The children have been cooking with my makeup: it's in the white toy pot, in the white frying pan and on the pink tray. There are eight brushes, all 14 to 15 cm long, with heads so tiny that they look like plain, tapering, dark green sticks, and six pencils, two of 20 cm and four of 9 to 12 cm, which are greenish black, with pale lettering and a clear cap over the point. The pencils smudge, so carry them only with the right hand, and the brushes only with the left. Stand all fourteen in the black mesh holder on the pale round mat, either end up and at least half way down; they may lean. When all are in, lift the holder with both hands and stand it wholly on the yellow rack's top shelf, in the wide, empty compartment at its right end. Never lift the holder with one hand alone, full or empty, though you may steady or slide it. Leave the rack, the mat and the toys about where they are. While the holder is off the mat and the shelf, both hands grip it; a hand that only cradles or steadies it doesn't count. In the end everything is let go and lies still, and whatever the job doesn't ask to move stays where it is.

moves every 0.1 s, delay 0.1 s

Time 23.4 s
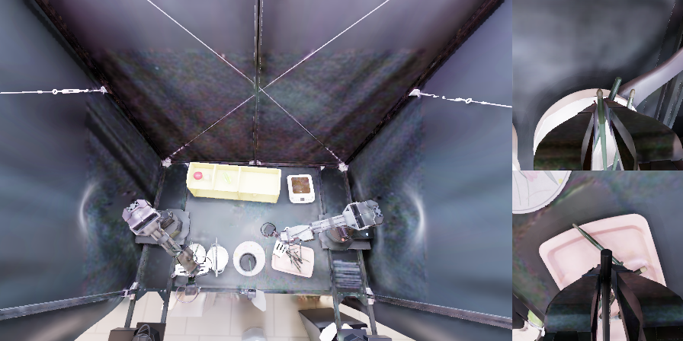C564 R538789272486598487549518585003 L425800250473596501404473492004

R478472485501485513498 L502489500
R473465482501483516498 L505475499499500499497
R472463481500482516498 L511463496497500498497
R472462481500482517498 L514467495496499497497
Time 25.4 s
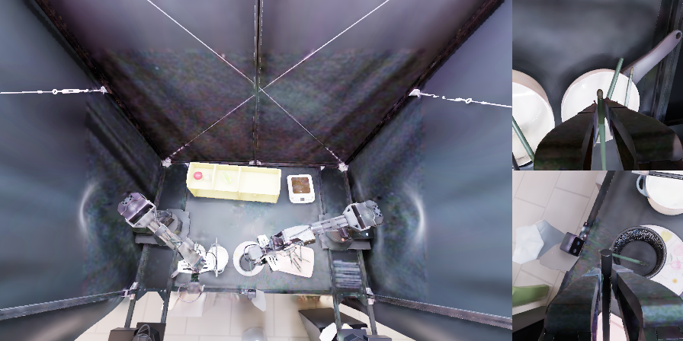C564 R507749251448576460460520589003 L433784250475596489403474494004

R483475491499491510498 L512489496496500498497
R481474490498491510498 L512489497496499498497
R478469487499487512498 L513488497495499498497
R483476491499490509498 L511489497496499497497
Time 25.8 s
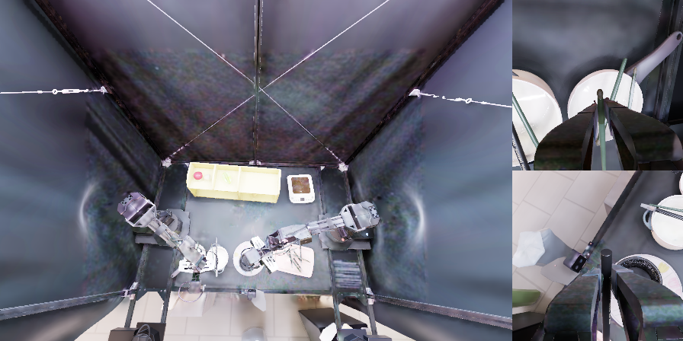C564 R500740247446568451443512581003 L436782250476596486403475496004

R482476491498490510498 L512488497496499497497
R479472487498487513498 L513487496495499497497
R476483485499485515498 L515486497495499497497
R476497485499485514498 L516485497494499497497
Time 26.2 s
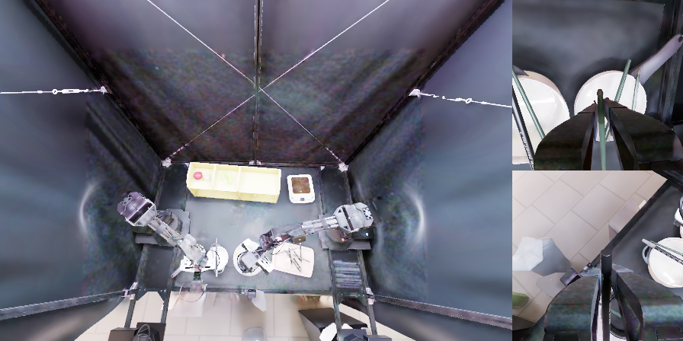C564 R495735244446563444431505572003 L438780249477596483403476496004

R481515490498489511498 L515486496495499497497
R486525494497493508498 L513486497495498498497
R490530497497496505498 L512488497496499498497
R496535501498498502498 L512488497495499498497
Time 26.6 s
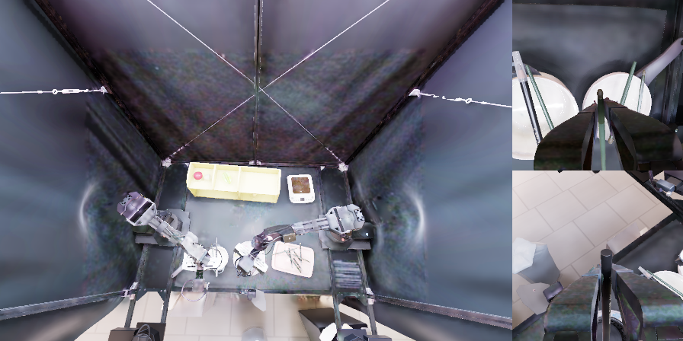C564 R489742240447556436421495561003 L441777249478595479403477497004

R501537506 L513487497495499497497
R503531508 L512488498496499497497
R504532509 L512487497496499497497
R505535510 L513486497495499497497
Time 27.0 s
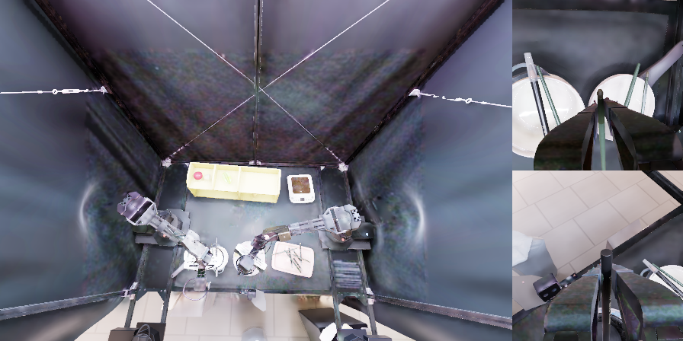C564 R490754241448555435419494559003 L443775249479595476403478497004

R503526508 L512487497496499498497
R502520507 L512487498496499498497
R502519505 L513487497495500497497
R502517504 L515487497495499497497
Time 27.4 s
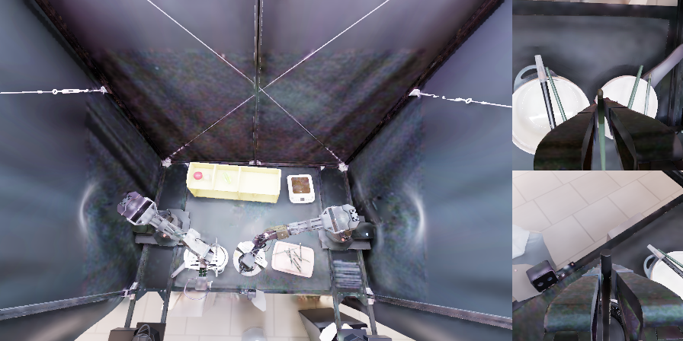C564 R491764244448554434420494559003 L446773248480594472402479498004

R502512504 L515486497495499497497
R501506503 L521480497492499497497
R500502502 L525477496490499497497
R500499502 L527477497490498497497
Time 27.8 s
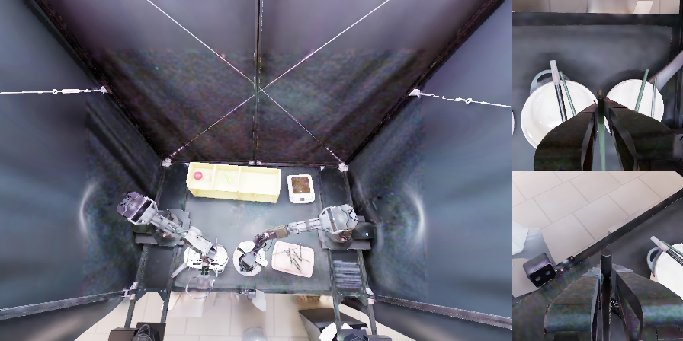C564 R491768245448554434420495559003 L451768247482592465402481500004

L523479497492498497497
L519483497493499497497
R500499501499501500514 L515485497494499497497
R500499501499501500514 L514487497495499498497
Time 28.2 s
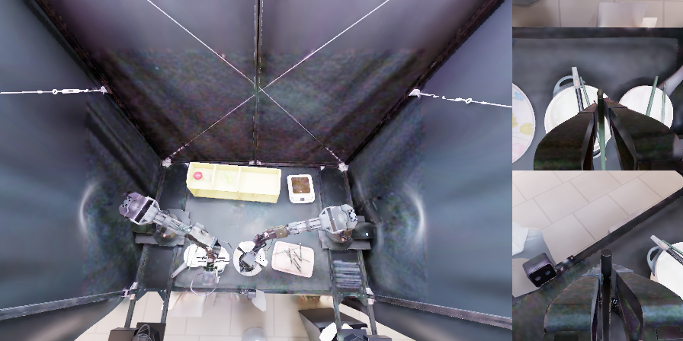C564 R492768245448554434420495560004 L456764247484590458401483500004

R500499500499500501510 L513487498496499498497
L512488498496499498497
L512489499496499498497
L512488498496499498497
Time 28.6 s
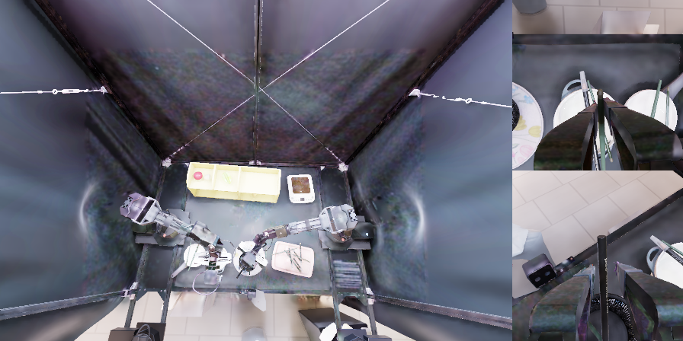C564 R491768245447554434420495560015 L459761246485588455401484500004

L511489499496499498497
L508491499497499498497
L507493499
L505494499
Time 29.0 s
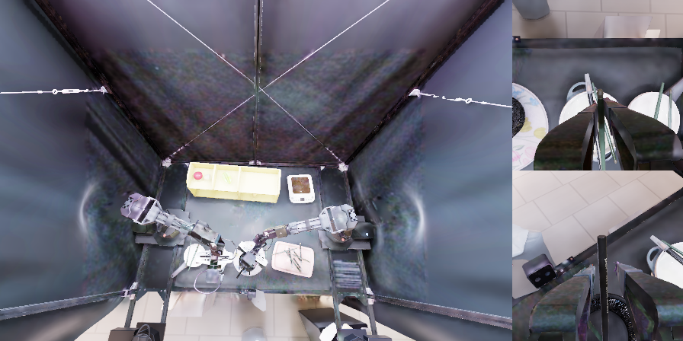C564 R491768245447553434420495560015 L460760246486587453401484500004

L505493499
L505493499
L504495499
L502497500
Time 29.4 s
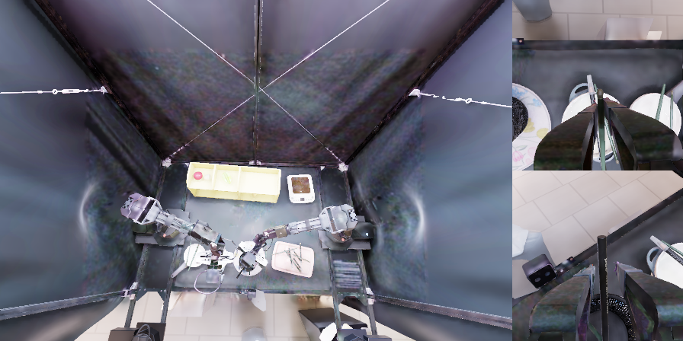C564 R491768245447553434420495560015 L461759246487587452401485500004

hold
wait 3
R503495504
R506490508
R515484516501502499500
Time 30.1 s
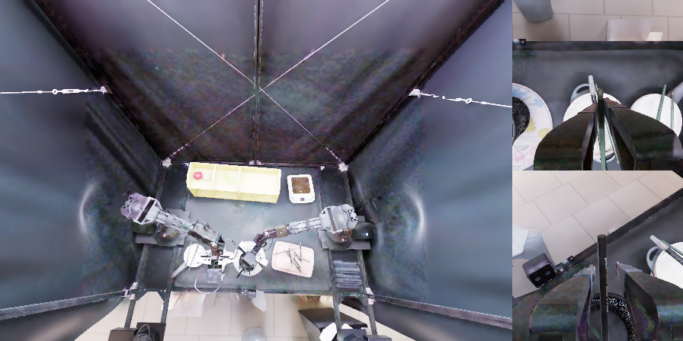C564 R492767245447553434420495560015 L462759246487587452401485500004

R523484523502503497500
R519488517502502498500
R521494518503503496500 L506495500498500499497
R528500519504504493500 L512490499495500499497
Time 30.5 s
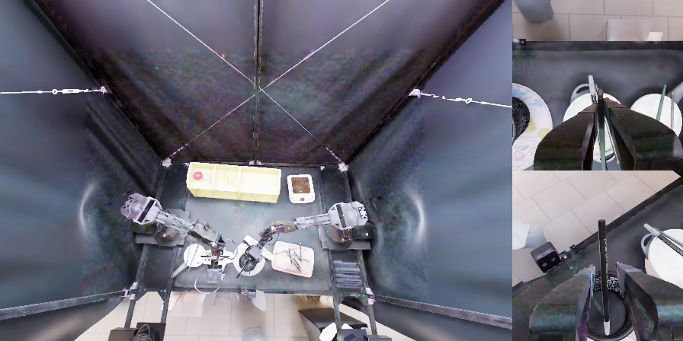C564 R498762252446556437422495562015 L462758246487586451401486500004

R532499522505505493500 L516487499494499499497
R533500524506505493500 L522483497492499498497
R533501525506505493500 L528478496489499497497
R533503524506505493500 L532474496487499497497
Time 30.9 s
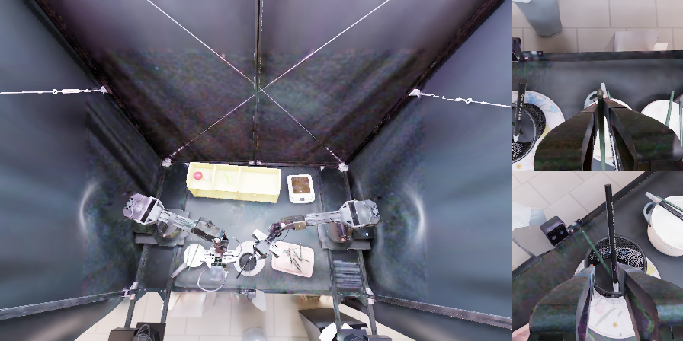C564 R509761259448563443425498567015 L468753245490582444401489501004

R533503525506506493500 L534476497487499497497
R534503525506506492500 L534479496486499497497
R534504525506505492500 L533481495486499497497
R533505525506505492500 L534490495486499497497
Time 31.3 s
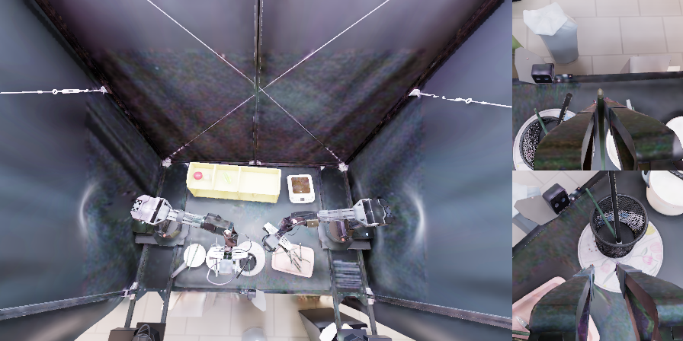C564 R521760268449571451430499572015 L480744244494573431400494502004

R533504526506506492500 L535497495486499497497
R533505525506506491500 L535502496486498497497
R533505525506506491500 L530512496488498498497
R533505525506506491500 L525521497489498498497
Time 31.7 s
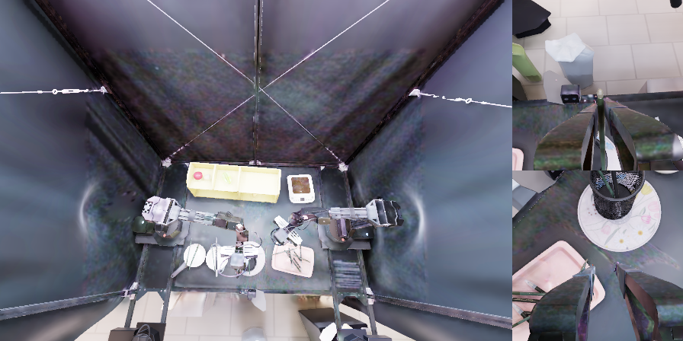C564 R535759278452579461436500577015 L493744242498559419400499502004

R533505525505506491500 L521527498491499498497
R533505526505506491500 L513532503494499500497
R533505526505506491500 L505537506497499502497
R532505525506506491500 L500538508499499503497
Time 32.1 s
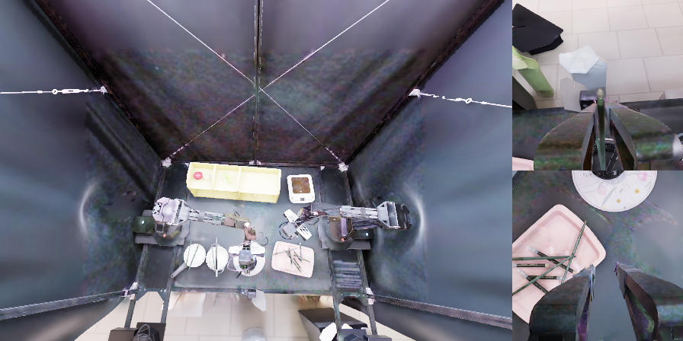C564 R545758285456584468441500581015 L499752242500553415400503502004

R532505525506506491500 L499536509
R533505525505506490500 L497535509
R532505526505506490500 L497534509
R529505523504506491500 L497531509
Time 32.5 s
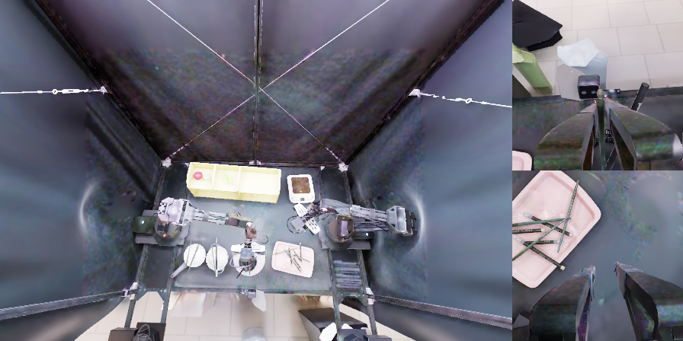C564 R557757294461589477447498585015 L499764245500553415400502502004

R526505520504505491500 L497528508
R516505513502503493500 L497522506
R507506506500501495500 L496517505
R501506503 L496510503
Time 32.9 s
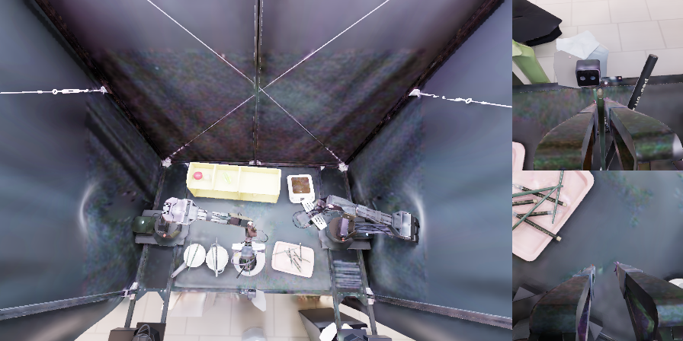C564 R566757300466592483451498587015 L500772248500553415400502501004

R499506502 L496506501
R498505501 L496504501499500501514
R498505501 L496504501500500501509
R498504500 L496504500500500502506
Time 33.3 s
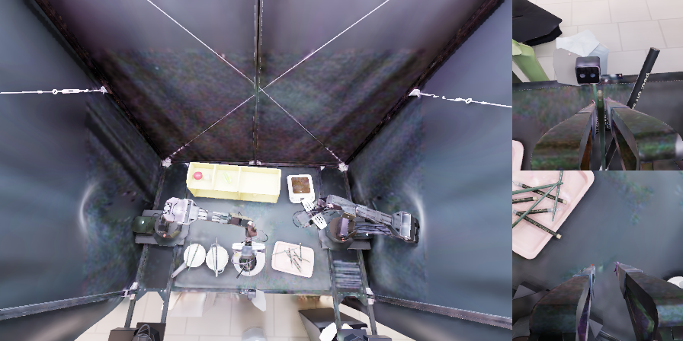C564 R566758300467593483451499587015 L500773248500552415400503502014

R499503500 L496504500
L497502500
L497502500
L498501500
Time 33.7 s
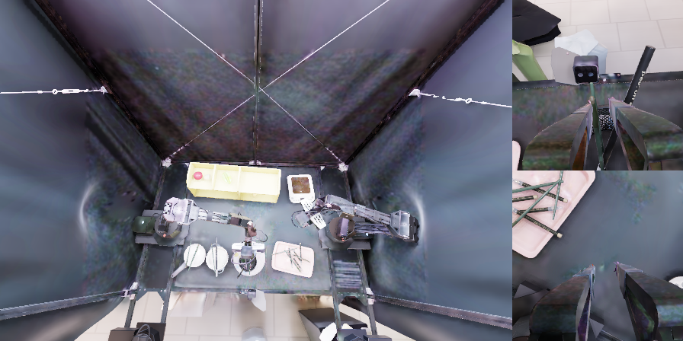C564 R566759300468593482451500587015 L499774248500552415400502502013

hold
L500494505
L500489510
L508478516502497499500
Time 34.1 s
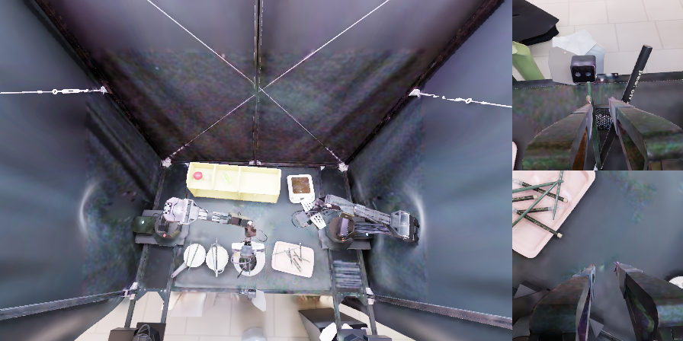C564 R566759300468593482451500587015 L498774249499552415400500502013

L516467518505494497500
L517466513504495496500
L522468508506494495511
L529468506509491495511
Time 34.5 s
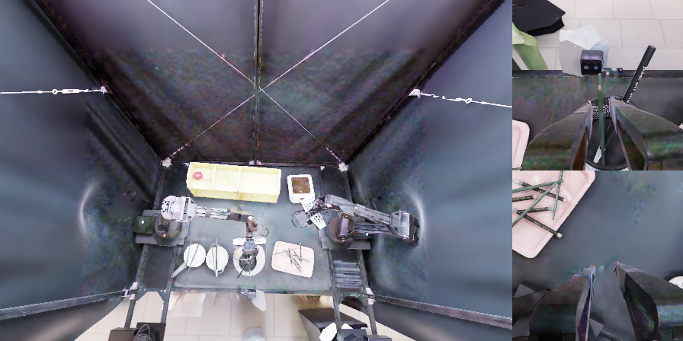C564 R566759300468593482451500587015 L502768254503556417400498495015

L533467505510490494507
L536471504511489493500
L540477503513488493500
L532484500511491494500
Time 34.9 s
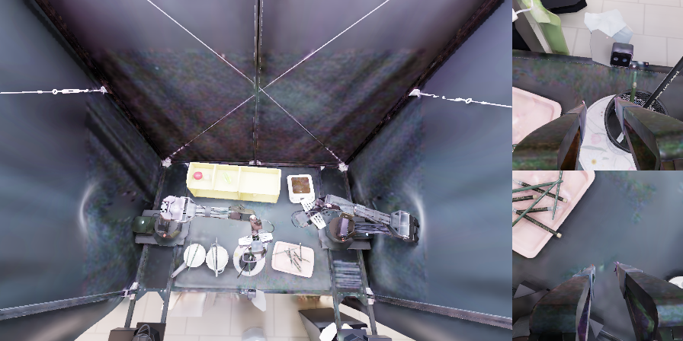C564 R566759300468593482451500587015 L514759258517566427402502479024

L534495501511491495494
L538501502512489495493
L533501501510490495495
L532506501510491494500
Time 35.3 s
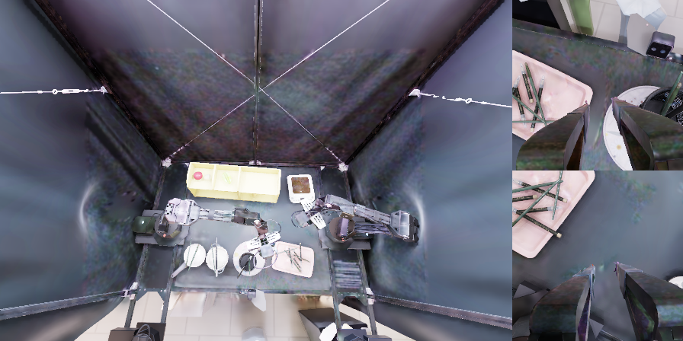C564 R566759300468593482451500587015 L524761259526574438405506468018

L534512502510490494500
L535514501510490495500
L536514501511490495500
L537514502511489494500
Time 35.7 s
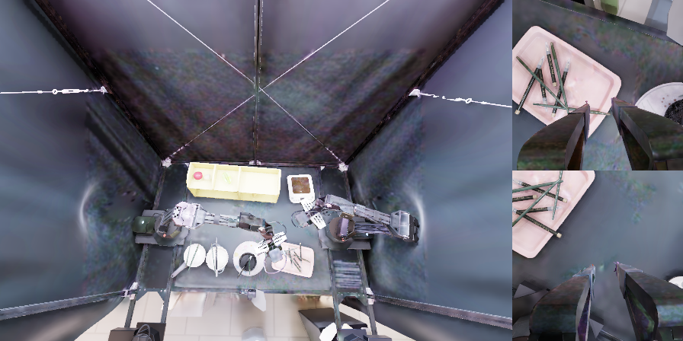C564 R566759300468593482451500587015 L534768261535580451411512457018

L535513501511490494500
L532516501509491494500
L529519500509493494500
L526519500508494494500
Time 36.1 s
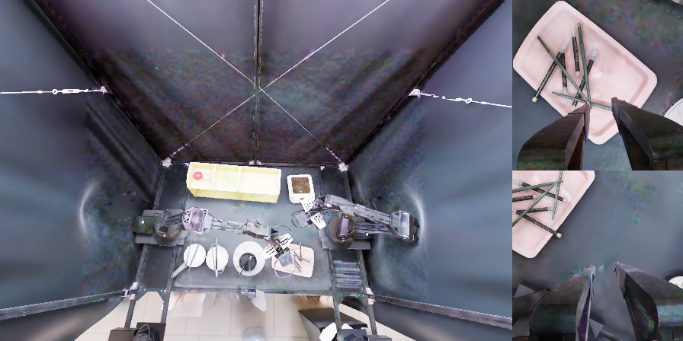C564 R566759300468593482451500587015 L545778263541584466417519447018

L520521498506496495500
L515520497503498495500
L512517497502499495500
L509513497502499496500
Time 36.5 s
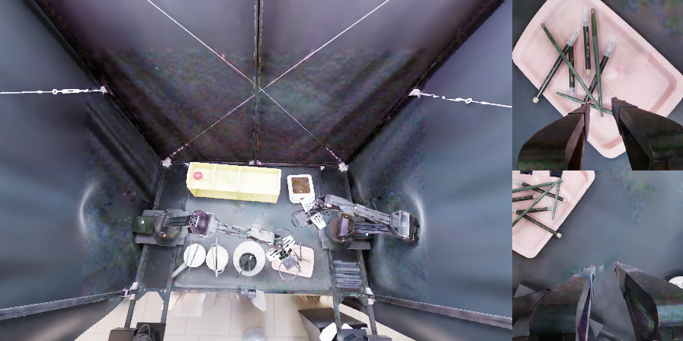C564 R566759300468593482451500587015 L550788263545585473421524444018

L506512497502499497500
L505509495501500497500
L504506495
L504503496
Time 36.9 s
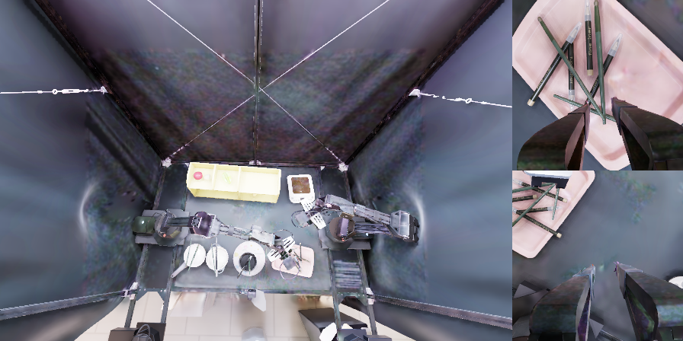C564 R566759300468593482451500587015 L551795264546585475422525443018

L504501496
L504501496501500497500
L505501496502500497500
L504501496502501497500
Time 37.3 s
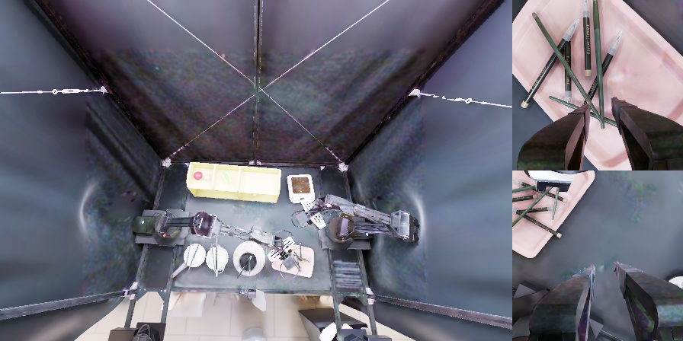C564 R566759300468593482451500587015 L552798264546585476422526442018

L504498495
L504494495
L503492495
L504491495
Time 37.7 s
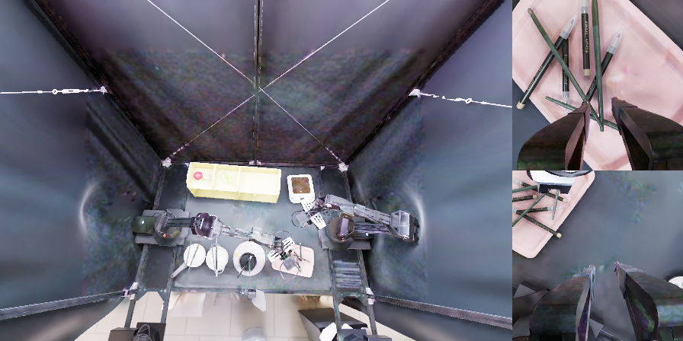C564 R566759300468593482451500587015 L552800264546586476422526443018

L504491495
L504491495
L503491495
L503492497
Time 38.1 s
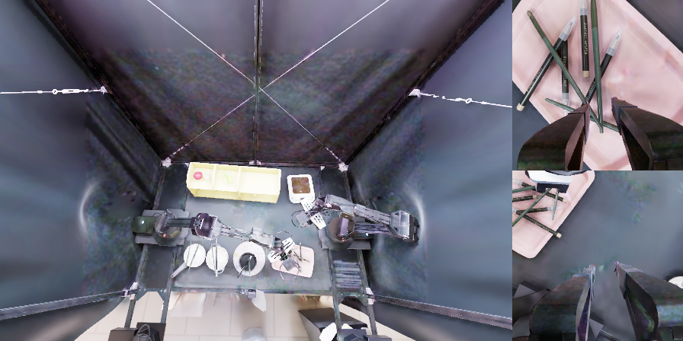C564 R566759300468593482451500587015 L552800263547585477422527443018

L503493499
L502494500
L502494500
L502494500
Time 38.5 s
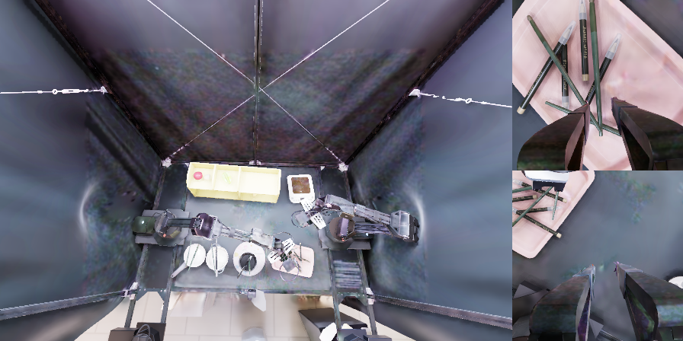C564 R566759300468593482451500587015 L552800263547585477422528444018

L501494501
L501495501
L501496501
L500498500
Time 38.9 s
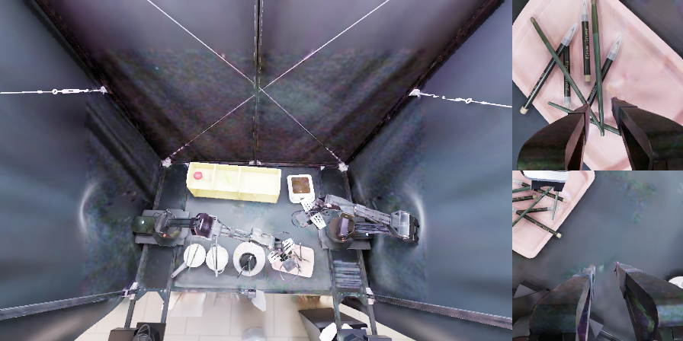C564 R566759300468593482451500587015 L553799263548585476422528444018

L501498500
hold
hold
hold
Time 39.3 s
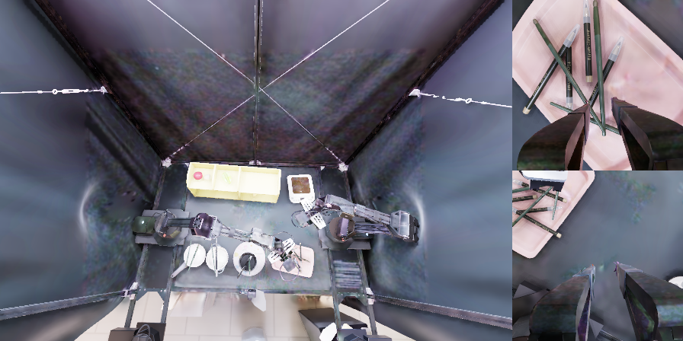C564 R566759300468593482451500587015 L553798263548584476422528444018

hold
L501503500
L502506499
L502507499
L501512499
L501517499
L500518501
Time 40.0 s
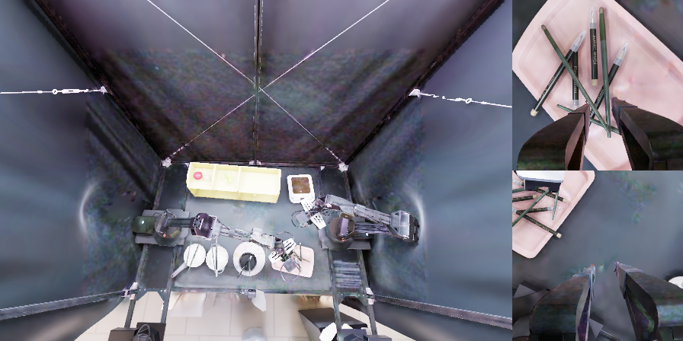C564 R566759300468593482451500587015 L554797262550584476423529443018

L500519500501499503500
L501521499501499503500
L500519500
L500521499
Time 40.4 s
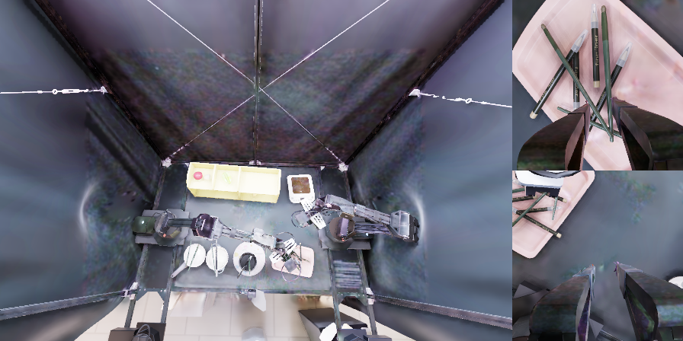C564 R566759300468593482451500587015 L555799263549584477423530443018

L500521499
L499520499500499503500
L499520499500499503500
L501520498
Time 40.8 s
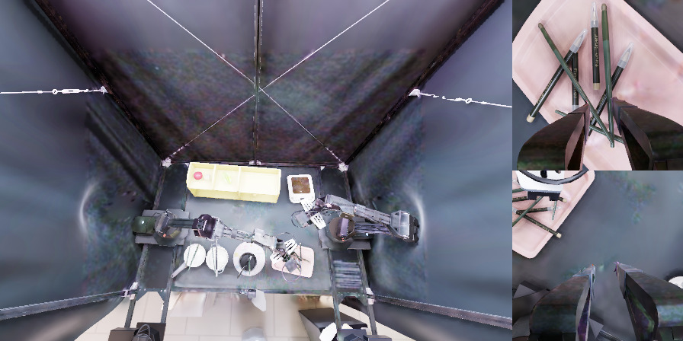C564 R566759300468593482451500587015 L556800262549584477423529443018

L500519499
L498517499
L497515499
L497514499
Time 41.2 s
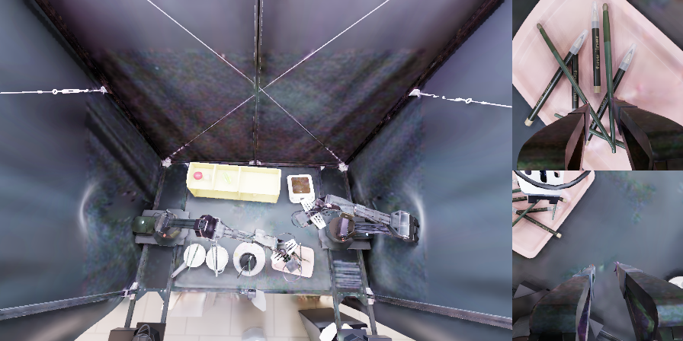C564 R566759300468593482451500587015 L557802262549584477423529443018

L497514499
L497514499
L498511499
L499507499
L499504500
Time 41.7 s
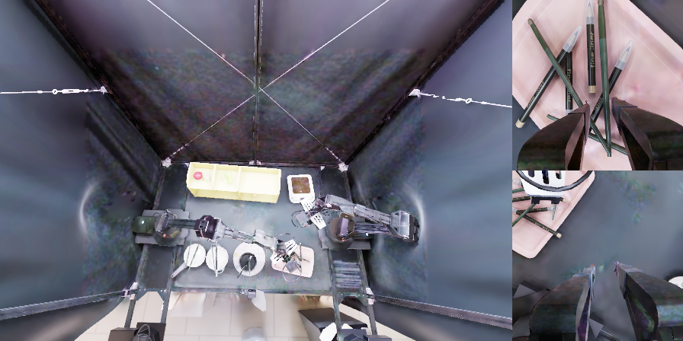C564 R566759300468593482451500587015 L556805262548585477423528443018

hold
hold
hold
L500500500500500500482
L500500500500500500482
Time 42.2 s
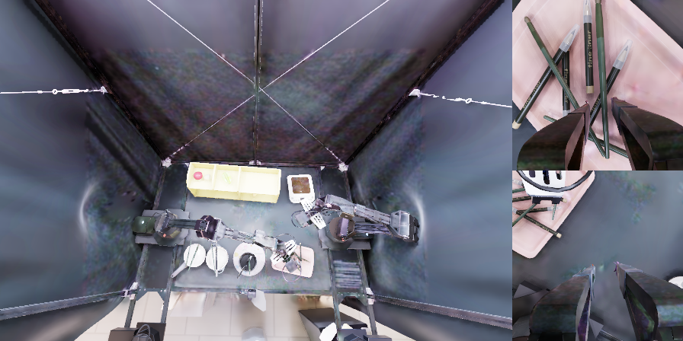C564 R566759300468593482451500587015 L556805262547585477423528443012

L500500500500500500494
hold
L498495501
L497489501
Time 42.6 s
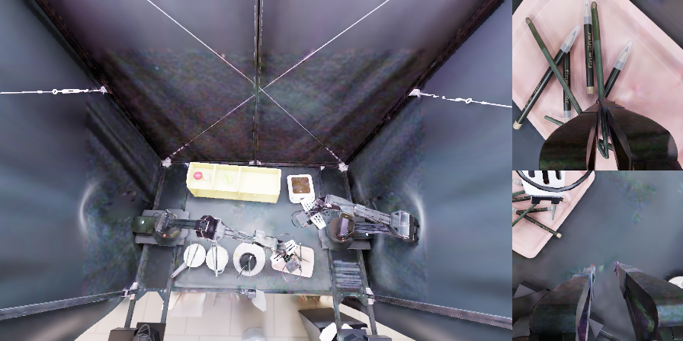C564 R566759300468593482451500587015 L556805262548585477423528443000

L494472501499498501500
L492455501499496502500
L488438500497490504500
L485430497496486505500
